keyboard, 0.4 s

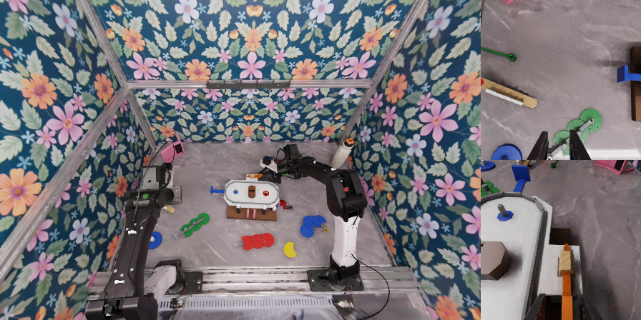R 102 785 547, -86 50 5, 6 0 100, 30. L -258 670 385, -1 82 57, 100 -1 2, 20. Camera 883, 0 77 64, 100 0 0

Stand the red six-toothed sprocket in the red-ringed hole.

R> d1 r3 s2
